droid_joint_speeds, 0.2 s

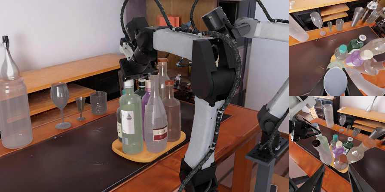R joints 31 63 71 -41 0 0, 290 -55 328, 72 43 -54, 51 -86 0, 54. L joints -16 81 82 -44 2 1, 382 115 288, 69 -23 -69, -31 -95 1, 29. Camera -349 820 594, 64 -69 -34, -73 -68 -1

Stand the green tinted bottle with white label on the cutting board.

[0.00, 0.00, 0.00, 0.00, 0.00, 0.00, 0.42, 0.00, 0.00, -0.04, 0.00, 0.01, 0.03, 0.42]
